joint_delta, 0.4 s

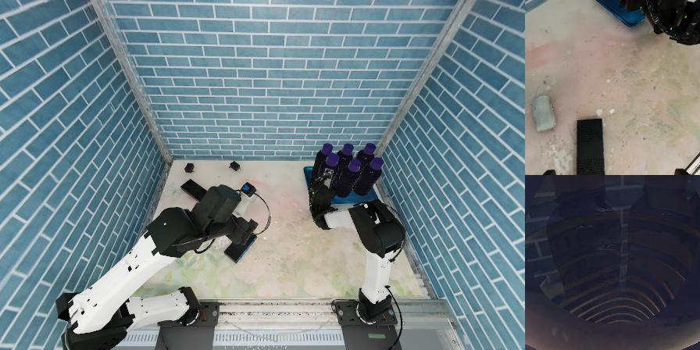R joints 22 115 52 53 44 7, 498 -231 126, 92 -38 -14, -38 -93 0, 73. L joints -51 63 85 -68 -8 -7, 192 108 326, 53 -45 -72, -65 -76 0, 72. Camera -115 70 882, 65 -2 -76, -1 -100 2

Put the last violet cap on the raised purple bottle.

R490556507521509511461 L500501500500500500501
